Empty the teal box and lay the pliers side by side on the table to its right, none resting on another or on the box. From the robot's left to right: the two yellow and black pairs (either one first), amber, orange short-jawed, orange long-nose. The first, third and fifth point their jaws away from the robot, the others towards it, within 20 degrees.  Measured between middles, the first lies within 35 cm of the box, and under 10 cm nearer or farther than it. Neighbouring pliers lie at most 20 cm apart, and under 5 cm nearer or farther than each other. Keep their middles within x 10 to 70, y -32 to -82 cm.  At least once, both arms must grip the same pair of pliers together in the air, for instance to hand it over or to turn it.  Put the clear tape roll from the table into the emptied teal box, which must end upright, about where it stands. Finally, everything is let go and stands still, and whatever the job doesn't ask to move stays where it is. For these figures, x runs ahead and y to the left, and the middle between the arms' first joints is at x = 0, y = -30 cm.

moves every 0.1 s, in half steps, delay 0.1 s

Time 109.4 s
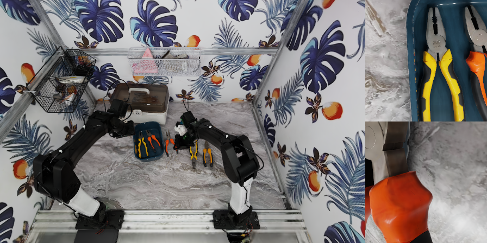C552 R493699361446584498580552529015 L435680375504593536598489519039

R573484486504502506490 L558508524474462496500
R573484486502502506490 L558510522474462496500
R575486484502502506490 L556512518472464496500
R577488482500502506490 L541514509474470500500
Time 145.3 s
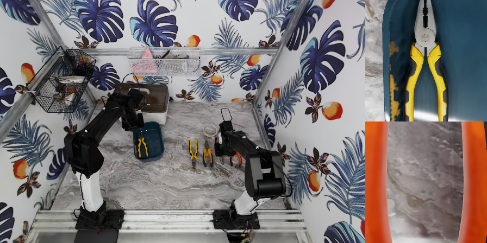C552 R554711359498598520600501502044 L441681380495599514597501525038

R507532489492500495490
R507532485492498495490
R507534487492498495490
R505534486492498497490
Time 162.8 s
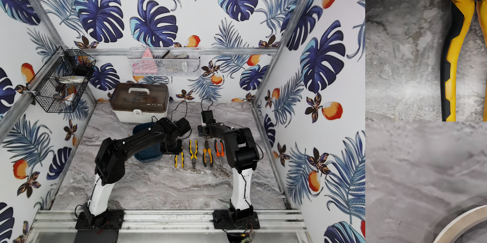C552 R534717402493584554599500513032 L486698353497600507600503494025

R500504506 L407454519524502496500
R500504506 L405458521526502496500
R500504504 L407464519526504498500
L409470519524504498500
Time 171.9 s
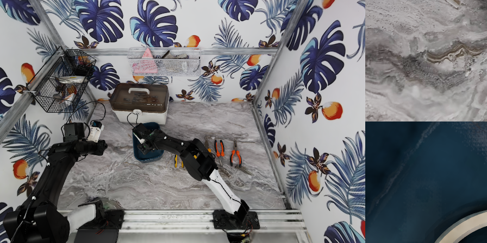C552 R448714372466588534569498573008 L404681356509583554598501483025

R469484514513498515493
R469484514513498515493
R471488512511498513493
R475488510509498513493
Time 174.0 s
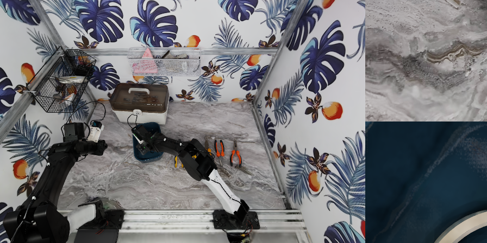C552 R444716375460583539568498573008 L404681356509583554598501483025

R500494498498500500515
R500492498498500500515
R500486500498500500512
R500480504
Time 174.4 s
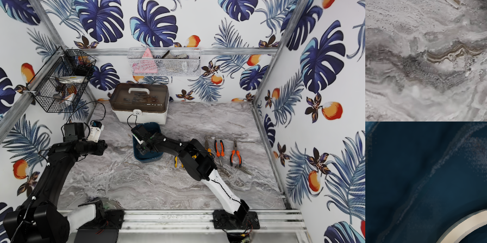C552 R443716374460583538568499574021 L404681356509583554598501483025

R502454504
R502428502
R504404500
R504380500
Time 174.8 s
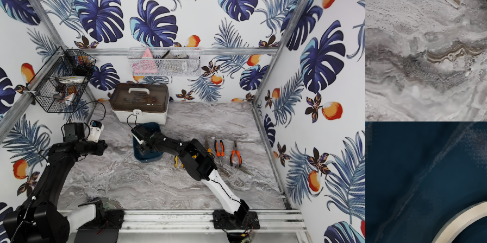C552 R444716373462585536567499574021 L404681356509583554598501483025

R512368493506502506500
R521354484509502507500
R528350478509502511528
R540362469509502511528
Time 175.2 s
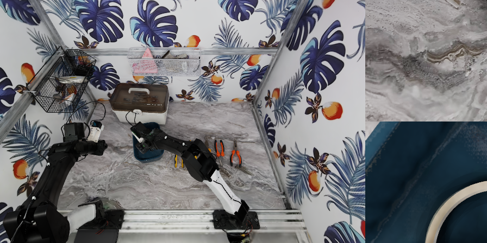C552 R446707370463586535567499574028 L404681356509583554599501483025

R547384464507502508515
R551400462506504506500
R549404462507504508500
R551402462507504508500
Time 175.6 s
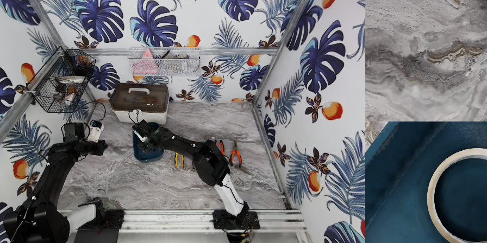C552 R452697365462586535566499575049 L404681356509583554599501483025

R535410479507504510500
R518424495509506509500
R508442503507506508500
R508456503506506506500
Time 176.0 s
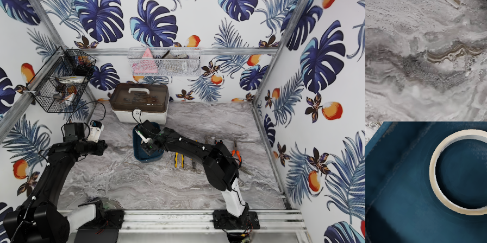C552 R458690359461585535566499575049 L404681356509583554599501483025

R508456505506506506500
R507454508506506506500
R506454506506504506500
R502460506506502506500
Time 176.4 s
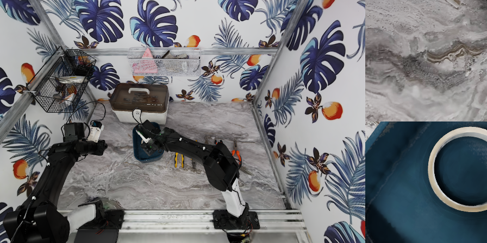C552 R458689359461585536567499574049 L404681356509583554599501483025

R500470506504502506500
R498486506
R496496506
R496498506
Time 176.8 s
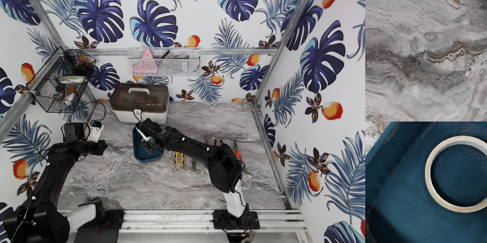C552 R459685359460584538568499574049 L404681356509583554599501483025

R496500504
R498504504
R500506502
R500506502
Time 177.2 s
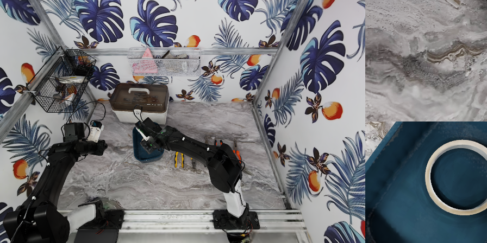C552 R458684359460583538568499574049 L404681356508583554599501483025

R500506502
R498506502
R498506500
R498506500
R498506500
R498504500
R498504500
R498504500
R498504500
R498504500
R498504502
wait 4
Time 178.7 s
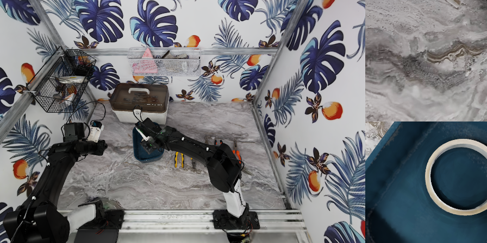C552 R458685359460583538568499574049 L404681356508583554599501483025

hold
hold
hold
hold
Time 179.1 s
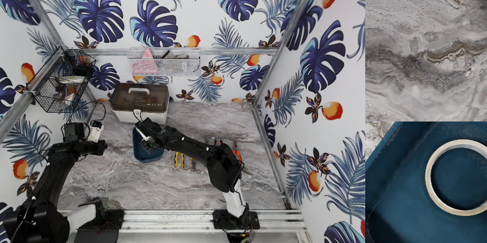C552 R458684360460583538568499574049 L404681356508583554599501483025

done
